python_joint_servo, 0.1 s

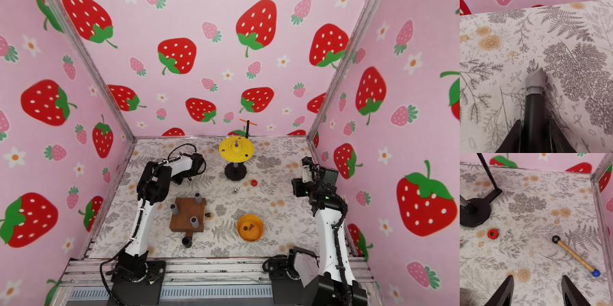R joints -17 55 46 -35 -16 -16, 290 -348 207, 75 6 -66, 9 -100 1, 52. L joints -22 143 105 -62 -55 -103, 449 273 17, 21 80 -57, 97 -25 0, 31. Camera -126 -56 898, 64 0 -77, -1 -100 -1
right.servo_j([-0.295, 0.961, 0.805, -0.605, -0.285, -0.278])
right.gripper.move(0.052)
left.servo_j([-0.381, 2.504, 1.826, -1.075, -0.961, -1.790])
left.gripper.move(0.031)

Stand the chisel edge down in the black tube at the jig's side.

left.servo_j([-0.383, 2.505, 1.823, -1.075, -0.961, -1.794])
left.gripper.move(0.025)
